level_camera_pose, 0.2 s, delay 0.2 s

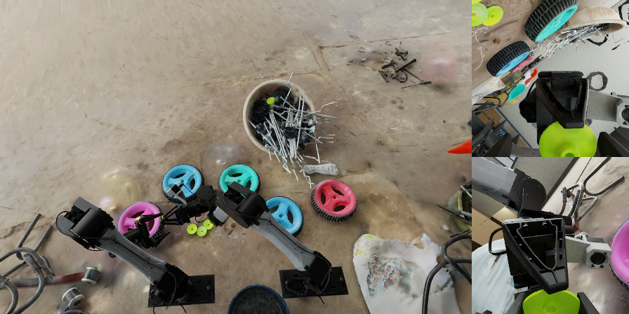R -282 957 361, -92 0 -39, -23 80 55, 43. L -287 964 348, 81 23 54, -32 -59 74, 73. Camera 1160, -1 83 56, 100 1 0
R430739340408500461477580555043 L428741337581523554468441574073

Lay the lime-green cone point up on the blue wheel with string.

R430739340408500461477580555038 L428740338580523556467439572074
